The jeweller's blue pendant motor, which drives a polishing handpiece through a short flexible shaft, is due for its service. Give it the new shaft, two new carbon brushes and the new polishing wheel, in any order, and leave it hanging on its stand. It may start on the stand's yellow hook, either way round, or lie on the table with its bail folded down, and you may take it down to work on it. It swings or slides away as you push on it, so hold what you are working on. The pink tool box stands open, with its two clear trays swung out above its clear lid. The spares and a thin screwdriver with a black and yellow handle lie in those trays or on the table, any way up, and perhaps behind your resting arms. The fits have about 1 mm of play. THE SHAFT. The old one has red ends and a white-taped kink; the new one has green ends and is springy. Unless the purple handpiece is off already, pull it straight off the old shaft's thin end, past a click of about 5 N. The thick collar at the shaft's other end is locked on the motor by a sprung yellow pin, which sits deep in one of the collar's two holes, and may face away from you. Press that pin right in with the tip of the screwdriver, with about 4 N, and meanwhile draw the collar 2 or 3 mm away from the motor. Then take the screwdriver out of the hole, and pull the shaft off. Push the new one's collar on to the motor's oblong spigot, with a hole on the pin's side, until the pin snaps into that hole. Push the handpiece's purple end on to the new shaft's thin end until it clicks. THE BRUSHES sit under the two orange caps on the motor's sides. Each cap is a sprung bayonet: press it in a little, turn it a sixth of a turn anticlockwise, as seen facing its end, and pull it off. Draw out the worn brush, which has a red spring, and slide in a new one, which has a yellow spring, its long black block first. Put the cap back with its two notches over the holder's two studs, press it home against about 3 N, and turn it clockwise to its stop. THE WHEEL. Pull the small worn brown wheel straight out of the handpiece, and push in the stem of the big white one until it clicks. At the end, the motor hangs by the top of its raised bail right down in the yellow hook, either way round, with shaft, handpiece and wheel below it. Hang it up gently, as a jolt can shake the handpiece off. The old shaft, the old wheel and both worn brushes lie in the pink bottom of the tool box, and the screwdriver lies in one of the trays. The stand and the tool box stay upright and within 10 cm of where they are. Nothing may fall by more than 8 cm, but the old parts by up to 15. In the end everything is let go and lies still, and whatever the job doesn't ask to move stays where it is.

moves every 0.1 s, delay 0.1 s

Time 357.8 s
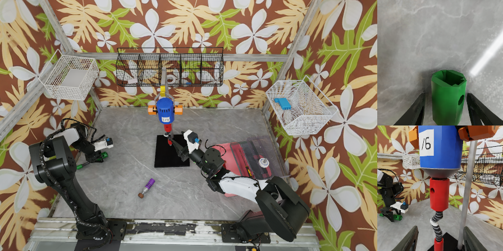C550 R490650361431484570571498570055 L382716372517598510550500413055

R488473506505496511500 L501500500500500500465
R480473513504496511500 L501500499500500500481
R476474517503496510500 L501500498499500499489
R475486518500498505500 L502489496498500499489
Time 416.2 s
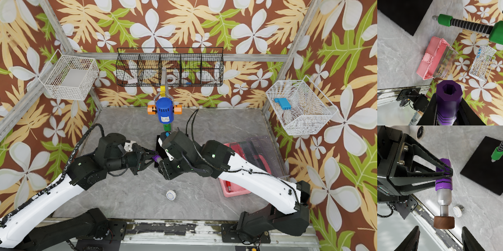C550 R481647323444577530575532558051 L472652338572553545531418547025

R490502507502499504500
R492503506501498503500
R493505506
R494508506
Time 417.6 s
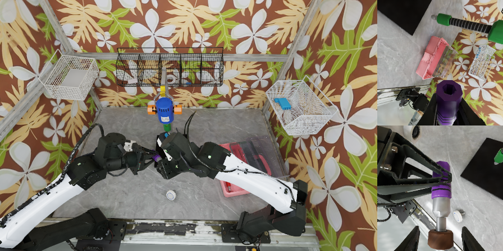C550 R480650325443576531575532558051 L472652338573552545531417547025

R500503500
R500503500
R500503500
R500502500
R500503500
R500502500
R500502500
R500502500
R500502500499500499464
R500502500499500499464
R500502501499500499480
R499501501499500500489
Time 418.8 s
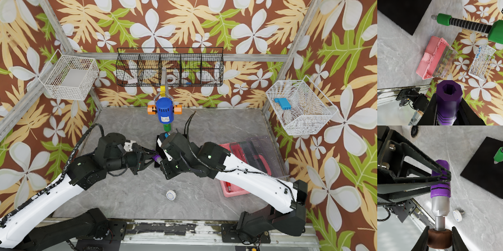C550 R480650325443577530575532558026 L472652338573552544531417547025

R500501501499500499489
R499501501500500499489
R500501501
R500501501
R508505493497499497490 L495502505501497501490
R515509486496499494490 L492504509501494503490
R521511482494499493490 L490506511502492504490
R523512483494499492490 L490505511502492504490
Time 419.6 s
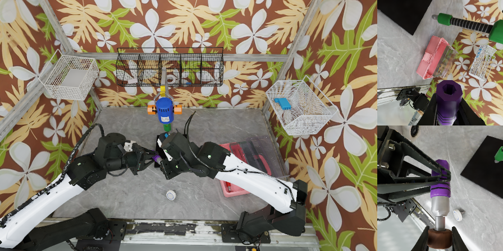C550 R480651325443577530575532558026 L472652338573553544531418547025

R522512483495499492490 L490505511502492504490
R517512486495499493490 L492504509501494502490
R513508489498501496490 L498502503500498500490
R511500491500502499490 L502500498500501499490
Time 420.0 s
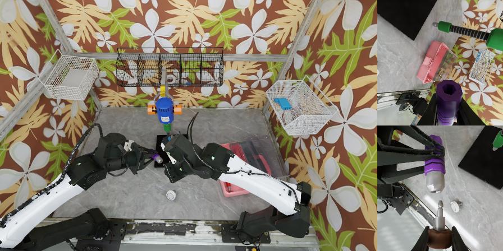C550 R484652322447581526576531558026 L470653340570554548531418547025

R509497493 L503500498
R509493495503502502490 L504499496500503498490
R508493496503502503490 L505498495499504497490
R506495496503502502490 L505498495499504497490
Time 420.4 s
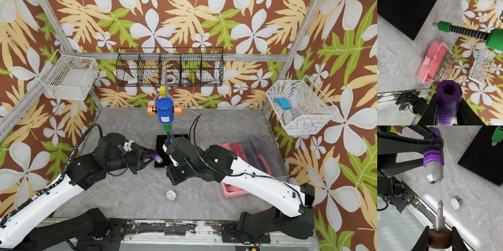C550 R486652319447581526576531557026 L470652340570553547531418547025

R501493499503502503490 L504499497500502498490
R497493501503501503490 L503500499
R494492502503500504490
R493491503503500505490
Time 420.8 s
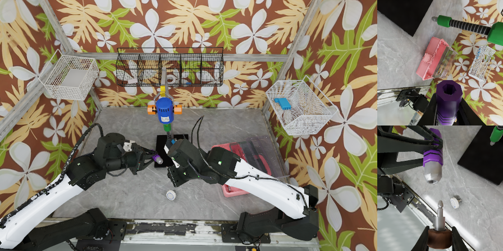C550 R487652319447580527576531557026 L471652339572553545531417547025

R493491503503500505490
R494492502503500504490
R495493502502500503490
R496493501502500503490 L500503500
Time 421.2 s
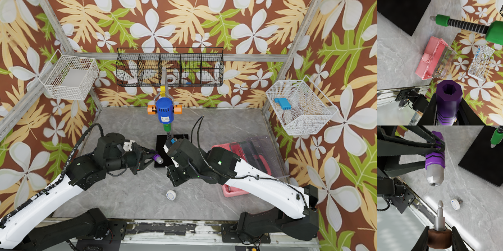C550 R486651319446579528576531558026 L471651339572552545530417546025

R496493501502500503490 L500503500
R496493501502500503490 L499504500
R496493501502500503490 L499505500
R496493501502500503490 L499505500
R496493501502500503490 L499505500
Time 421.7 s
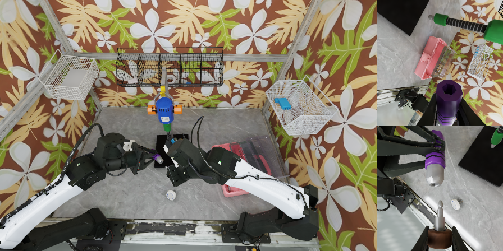C550 R486651319446579528575532558026 L472651339573551546530416546025

R497494502502500503490 L499505500
R498495502 L499505500
R499496501 L499505500
R500497501 L499504500
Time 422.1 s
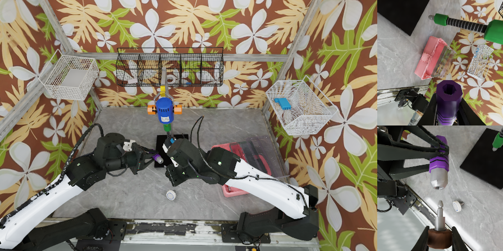C550 R485650319444578529575532558026 L472651339573551545530416546025

R501498501 L499503500
R501498501
R501498501
R501498500
R501498500
R501498500
R501498500
R502498500
R501498500
R512502494498502498490
R522507487497503495490
R535515487490506493490
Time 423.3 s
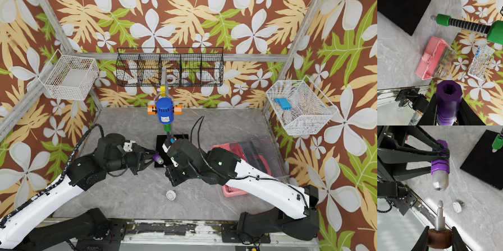C550 R485649319443577529575533558026 L472652338573552545530417547025

R545525490483509489490
R558541501477518484490
R567552508473524480490
R574558511472530478490
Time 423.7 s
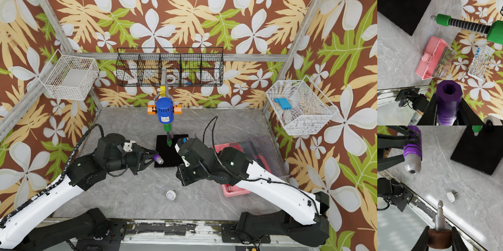C550 R497653319451583527583534545026 L472652338573552545530417547025

R577557510471534479490
R575556509471537480490
R574557508471539480490
R574555507473540481490
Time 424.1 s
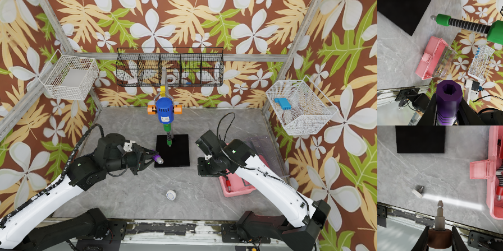C550 R520668328476595521597524502026 L471652338573552545530417547025

R574554507474541482490
R566547509480539487490
R558541514486536490490
R546534509489529493490
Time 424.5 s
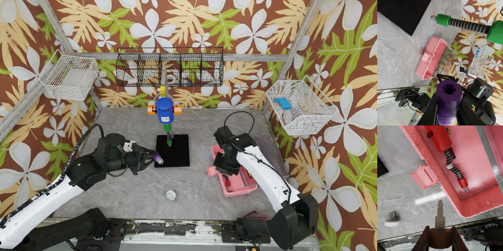C550 R542682335495600508589508456026 L471652338573552545530417547025

R540530504490524494490
R530524496490517496490
R523520491490513497490
R513512490492507498490
